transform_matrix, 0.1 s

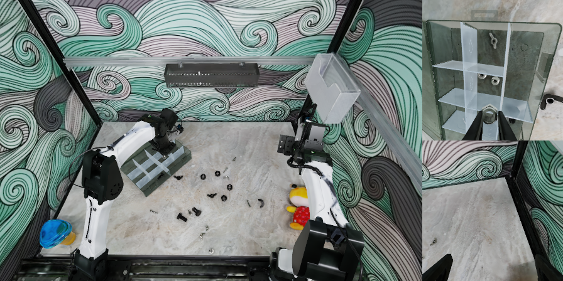R 400 -400 245, 76 -15 -64, -20 -98 0, 92. L 464 139 113, 26 10 -96, -59 -77 -23, 17. Camera -109 -85 866, 64 1 -76, 1 -100 -1
right matrix: 0.623 -0.197 0.757 0.400 -0.128 -0.980 -0.150 -0.400 0.772 -0.003 -0.636 0.245; gripper: 0.092
left matrix: 0.767 -0.588 0.257 0.464 -0.625 -0.775 0.095 0.139 0.143 -0.234 -0.962 0.113; gripper: 0.017

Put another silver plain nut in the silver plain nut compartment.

left matrix: 0.789 -0.587 0.179 0.463 -0.613 -0.770 0.177 0.163 0.034 -0.249 -0.968 0.101; gripper: 0.000
